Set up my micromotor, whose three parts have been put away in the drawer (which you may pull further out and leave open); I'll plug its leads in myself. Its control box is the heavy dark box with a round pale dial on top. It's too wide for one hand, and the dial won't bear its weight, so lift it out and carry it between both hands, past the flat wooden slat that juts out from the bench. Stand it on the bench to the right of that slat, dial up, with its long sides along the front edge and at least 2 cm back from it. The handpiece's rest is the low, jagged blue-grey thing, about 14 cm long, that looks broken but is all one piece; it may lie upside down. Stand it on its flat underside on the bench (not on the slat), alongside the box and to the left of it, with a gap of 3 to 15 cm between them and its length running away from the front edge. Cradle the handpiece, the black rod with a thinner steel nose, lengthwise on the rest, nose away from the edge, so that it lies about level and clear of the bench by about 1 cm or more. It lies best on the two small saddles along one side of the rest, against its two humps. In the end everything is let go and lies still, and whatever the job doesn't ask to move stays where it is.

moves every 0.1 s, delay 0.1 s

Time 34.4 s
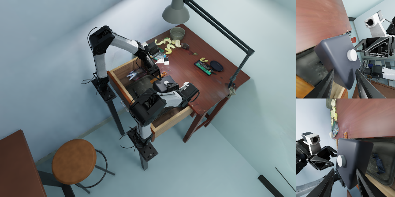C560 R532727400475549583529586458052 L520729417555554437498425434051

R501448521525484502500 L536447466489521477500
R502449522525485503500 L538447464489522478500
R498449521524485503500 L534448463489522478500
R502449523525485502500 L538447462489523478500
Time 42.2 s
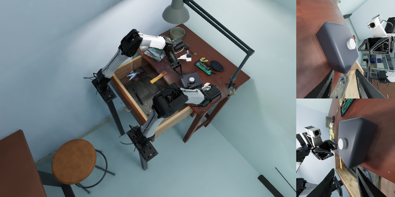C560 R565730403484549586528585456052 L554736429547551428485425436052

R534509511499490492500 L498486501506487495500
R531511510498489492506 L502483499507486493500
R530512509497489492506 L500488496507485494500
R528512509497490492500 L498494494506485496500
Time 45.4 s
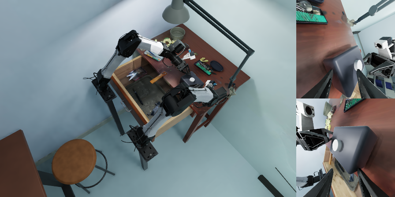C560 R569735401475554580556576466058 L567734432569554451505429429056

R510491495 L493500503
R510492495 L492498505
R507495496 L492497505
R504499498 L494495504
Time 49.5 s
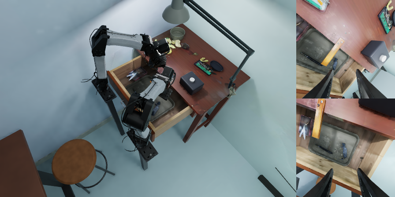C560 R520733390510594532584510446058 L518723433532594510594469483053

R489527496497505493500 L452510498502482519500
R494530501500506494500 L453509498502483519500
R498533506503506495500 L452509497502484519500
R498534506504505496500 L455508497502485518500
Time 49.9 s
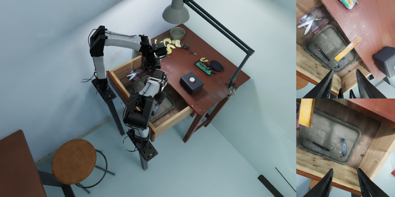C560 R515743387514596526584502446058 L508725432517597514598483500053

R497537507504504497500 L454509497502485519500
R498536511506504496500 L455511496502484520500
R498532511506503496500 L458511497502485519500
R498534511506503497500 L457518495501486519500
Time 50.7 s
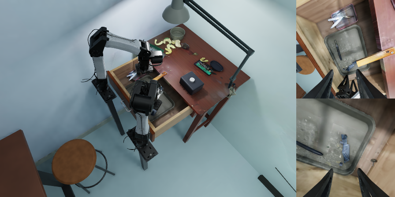C560 R510768388514596523584500446058 L490733429491599514597505525052

R504498509507503496500 L477543494501491508500
R503498504504503497500 L483534495501493507500
R502500500503503498500 L487536495501494506495
R501500499502503498500 L489538494501494506495
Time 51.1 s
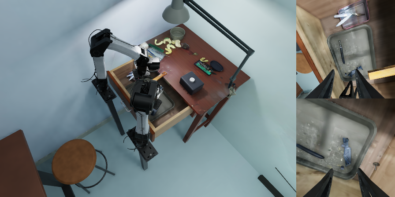C560 R511768390516595527584502445058 L485743428487598514594508533047

R501500499502502498500 L485544493500493507500
R501498501 L486537494500494507500
R501497501 L488531494500495506500
R501497501 L489527494499495505500
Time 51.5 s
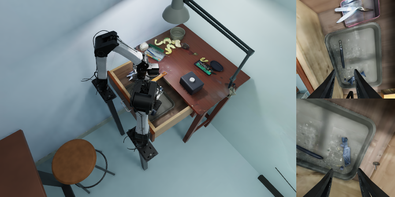C560 R511769390518594527583501444058 L483754427485598514592509537044

R500497501 L487526493499496506500
R500498501 L484524494499496507500
L485520494499497507500
L485517494499497508500
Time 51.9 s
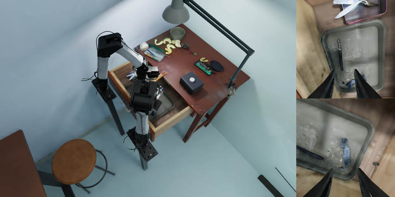C560 R511768390519594528582501443058 L483761426486598513591508540044

L485516494499497508500
L483515494499497509500
L482515494499498509500
L481515494499498509500
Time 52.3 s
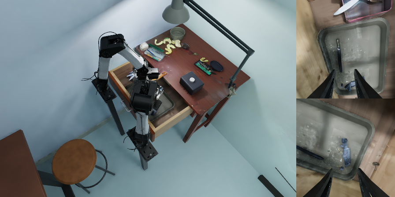C560 R511768390519594529582501443058 L484764426486598513590507542044

L481512494499498509500
L481509495499499509500
L482507495499499509500
L482506495499499509500
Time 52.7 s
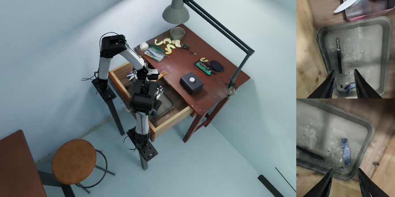C560 R511768390519594529582501443058 L484766425487598513590507543044

L481506495498499510500
L480506495498499510500
L482505496499499509500
L486502497499500507500
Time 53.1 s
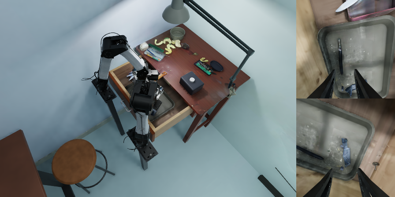C560 R511768390519594529582501443058 L482767425483598512590510543044

L491500499500500505500
L494500500
L497499500
hold
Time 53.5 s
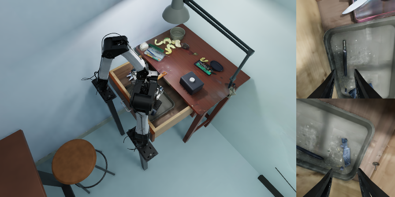C560 R511768390519594529582501443058 L479768424478597511589515544044

hold
L503500501
L503500501
L503500501
L503500501
L503500501
L503500501
L503500501
L502500501
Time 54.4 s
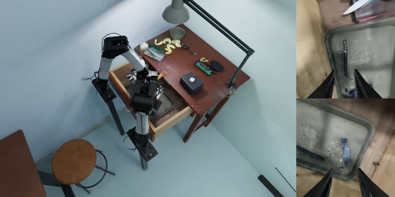C560 R511768390518594529582501443058 L479768424477597511589516544044

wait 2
R501508501 L501507500
R501516501 L500514499500499499500
R502530502 L499526498500499498495
R503542502 L498533496501498498495
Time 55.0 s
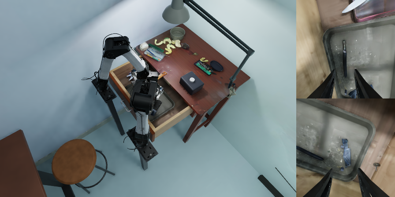C560 R511770390518594529582501443058 L479770424478597511589515544043

R503533503 L497526496
R504528508 L500524497501498497500
R506524512504500499500 L502520499500498496500
R506527510 L500521499500498497500
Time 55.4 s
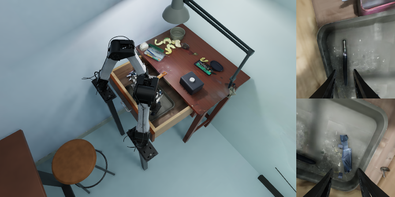C560 R511781389518595527583500444058 L478778423478597512588515545040

R506521507 L498517499
R506516510 L499514499
R507513513503501499500 L498512500
R506515511 L494512500
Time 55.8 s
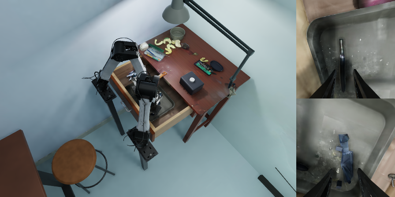C560 R511786389518595527583500444058 L479783423480597512588513545040

R506512507 L491510500
R505511505 L487510500500499503500
R505511505 L485511501500499504500
R505513505 L483512502500498504500
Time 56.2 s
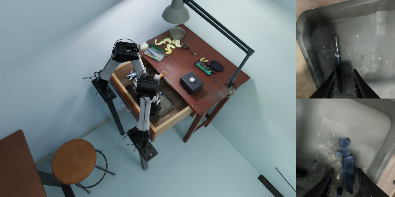C560 R512789392518594528583501444058 L481785422484598512589509544040

R505514505 L482513503500498505500
R505512504 L482514503500498505500
R504512502500501500495 L482514503500498505495
R503512499499501500495 L482513503500498505495
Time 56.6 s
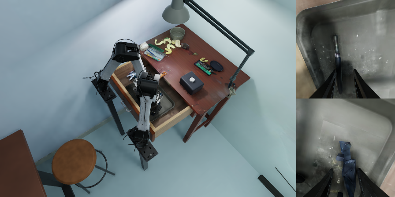C560 R513790393519594529583501444057 L481785422484598513589509544039

R503512498498501501490 L483513503500498504490
R502512496498501501490 L483513503500498504490
R501512495497500501490 L484512504500498503490
R501513494497500502490 L487512504500498502490
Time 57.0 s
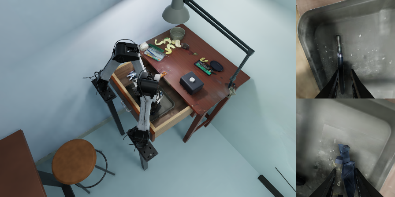C560 R513790394520593531583501444046 L480785422482598512589511543029

R500513493496500502490 L488513505500498502490
R500513492496501502490 L489512506501497501490
R499513492496501502490 L490513506501497501491
R499512491496500502490 L490513507501497501492
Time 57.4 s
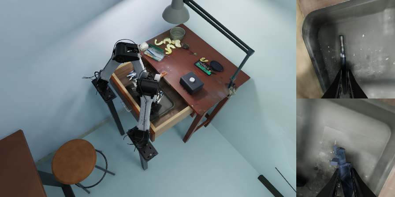C560 R514790395520593532583501444032 L479785421480597511589513543014

R498512490496500502495 L491513507
R498512490495500502495 L492513507501497500500
R497512490495500502495 L493513507501497500500
R497512490495500502505 L492513507501497500500
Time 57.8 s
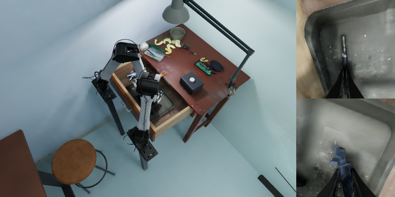C560 R514790396520593532583501444031 L479785421479597511589514543008

R498512490495500502500 L492513507501497500500
R498512490495500502500 L492513507501497500500
R498512490495500502500 L493513507501497500500
R498512490495500502500 L493513507501497500500
R497512490495500502500 L492513507501497500500
R498512490495500502500 L493513507501497500500
R498512490495500502500 L492513507501497500500
R498512490495500502500 L492513507501497500500
R498512490495500502500 L492513507501497500500
R498512490495500502500 L492513507501497500500
R498512490495500502500 L493513507501497500500
R498512490495500502500 L492513507501497500500
R497512490495500502500 L492513507501497500500
R498512490495500502500 L492513507501497500500
R498499486497500502500 L493504508501497500516
R499485483499500501500 L492496508501497500516
R502472478 L492490507501497500524
R508459482500502500500 L490483507501497501515
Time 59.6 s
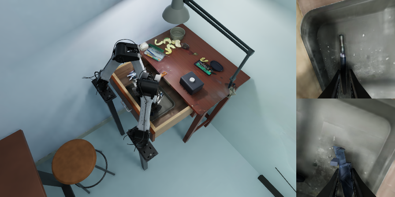C560 R513789392519593530583502444031 L479785421481598511589512543026

R513454491503503499500 L491477507501497502509
R513456490501504500500 L493478506
R510460484498504501500 L494480504
R509462483497504501500 L495483503
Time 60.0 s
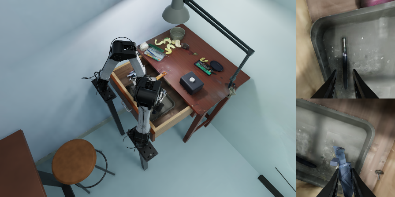C560 R517774390521592535581504441031 L478781422480597511589513545038

R508461490497504501500 L497486503
R508459499497504501500 L498490504
R509456508497505500500 L499492504
R506468505498504500500 L499493504
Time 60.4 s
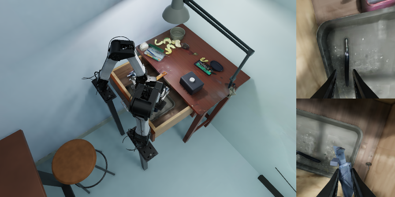C560 R520762389521592533578504438031 L477779422479597511588514545038

R506469505498506500500 L500493504
R506468506497507500500 L500493504
R509459514498508500500 L500494503
R509464514500507499500 L499497502
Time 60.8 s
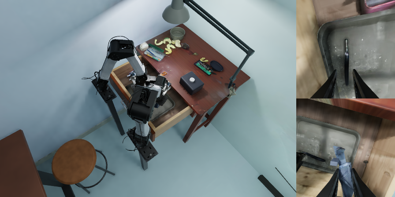C560 R520754391521593530577504436031 L477778422479597511588514545038

R510468514500507499500 L498499501
R510470514498508499500 L498500500
R513465523498509499500
R512474519499507498500
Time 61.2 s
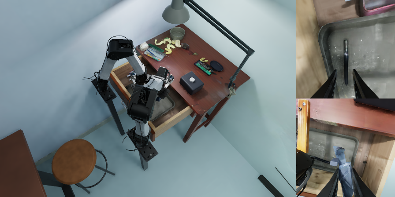C560 R524742398522593531573505432031 L478777423479597512588513546038

R512484519498508499500
R513491520496508500500
R518489532497510499500
R515489526499508498500
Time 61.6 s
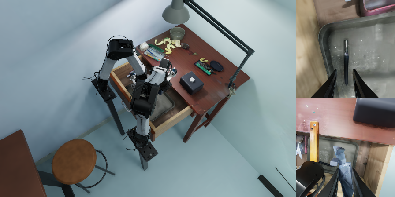C560 R528737407524593528569504428031 L478777423479597512588513546038

R516492526500509498500 L500502500502503500500
R517496527498509499500 L500503499504504500500
R521498537499510498500 L501504499506506500500
R517498527499508498500 L503503499505505500500
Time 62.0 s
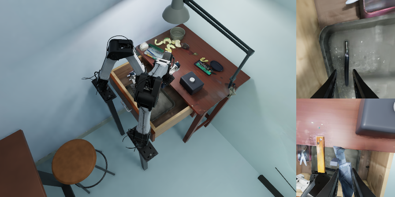C560 R532735417525593527565504424031 L477777423479597514588513545038

R518499523499508498500 L504508498506506500500
R520499525499509498500 L504512499507506500500
R525500536499510498500 L505516498508507501500
R519501525499508498500 L504514499507505501500
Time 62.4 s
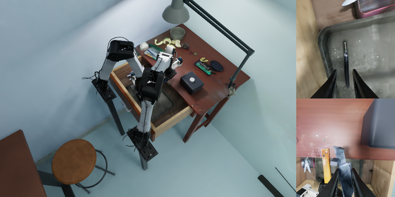C560 R537736428527593525561504421031 L477778423479596521591511541038

R521506520498507498500 L505519500504503500500
R523508515498506499500 L507521501503502499500
R528509522499505498500 L507525501
R523508514499505498500 L507520500
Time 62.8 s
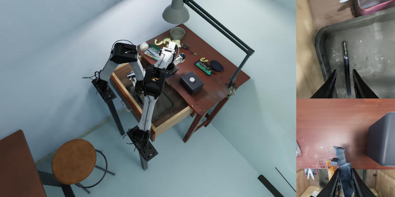C560 R542738437527593524558504418031 L476782423478594525592511539038

R519508509498503498500 L507515500
R516506507498502498500 L507512500
R517505510499502498500 L506511500
R517506508499502498500 L503511500
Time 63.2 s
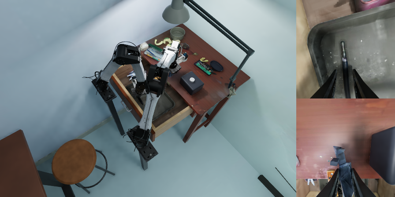C560 R546741441528593524556504417031 L477785423479594526592510538038

R515506505 L503510500
R513505503 L502510500
R512504504 L502510501
R512504505 L501510501
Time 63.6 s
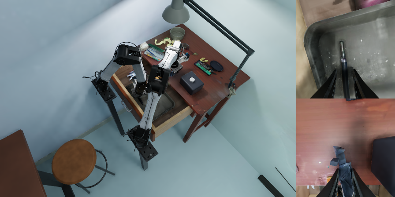C560 R549743443528593523555504417031 L477787423479594526592510538038

R513504505 L501510500
R511504503 L501509500
R509502500 L501508500500502500495
R507501499 L501507500500502500495
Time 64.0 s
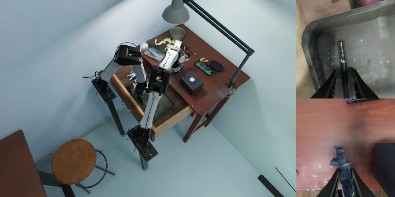C560 R551744445528593523555504417031 L478787423480594526592509538037

R506500500 L500507500500502500490
R506500500 L499507500500502501490
R507501500 L499506500500501501490
R506501500 L498505500500501501490
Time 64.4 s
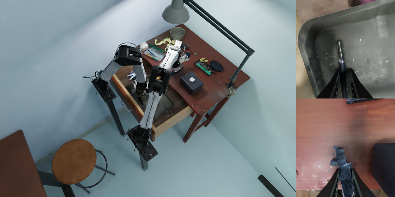C560 R551744445528593523555504417031 L478788423481595526592508538025

R505501499 L497504499499501502490
R503500499 L495504498499501502490
L494504497499500503492
L493504497498500502493
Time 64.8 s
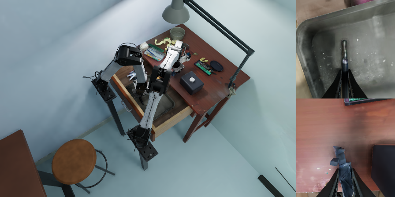C560 R552744445529593522555503416031 L479788424482594527592507537015

L493504498498500502495
L493504498498500502505
L493504497
L493504497
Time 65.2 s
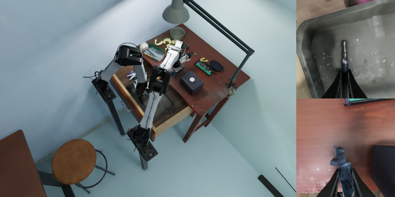C560 R552744445530593522555502416031 L479788424482594527592507537015

L493504497
L493504497
L493504497
L493504497
L493504497
L493504497
L493504497
L493504497
L493504497
L493504497
L493504497
R501505501 L493504497
R502510502 L493504497
R504518503 L493504497
R506525504 L493504497
R505529503 L492494498
R505528502 L492484498
R505519502 L491470499
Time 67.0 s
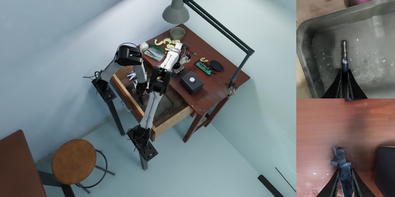C560 R553748445530593522555502417031 L479788424482594527593507537015

R505510503 L493456500
R504506503 L500455500
R504506502501500500519 L498454501499500500500
R503507501501500500519 L493454502499501503500
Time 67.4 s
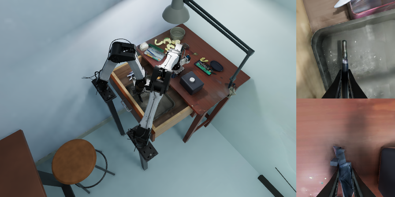C560 R553751445530593522555502417031 L479780424483595527593506537015

R503507500500501500513 L492458502499502504500
R502507500 L497454504499507502500
R501506499 L500451505499513501500
R501505499 L501453506500514500500
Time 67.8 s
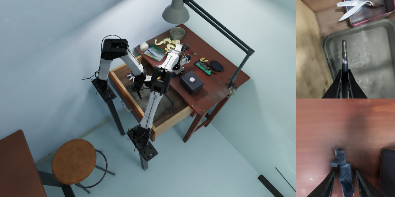C560 R554751446530593523555502417050 L478769424482595527594508534015

R500499498 L503450508501517500500
R500492498 L504449509501519500500
R499489498 L504453510501517500500
R497474495 L509449512502520499500
